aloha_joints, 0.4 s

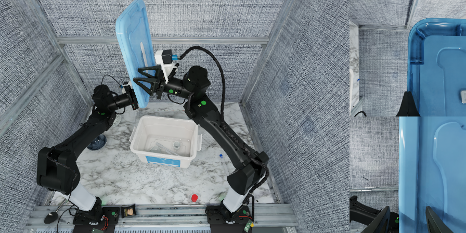R joints 34 98 109 12 -45 17, 312 59 559, 14 95 27, 99 -15 0, 49. L joints -13 95 77 26 52 -98, 426 66 388, 41 -91 8, 1 9 100, 1. Camera -131 -53 877, 64 -1 -77, -1 -100 0
[-0.223, 1.660, 1.346, 0.445, 0.914, -1.718, 0.01, 0.598, 1.707, 1.900, 0.206, -0.782, 0.291, 0.53]

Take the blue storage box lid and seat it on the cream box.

[-0.223, 1.660, 1.346, 0.445, 0.914, -1.718, 0.00, 0.601, 1.710, 1.901, 0.204, -0.781, 0.289, 0.48]
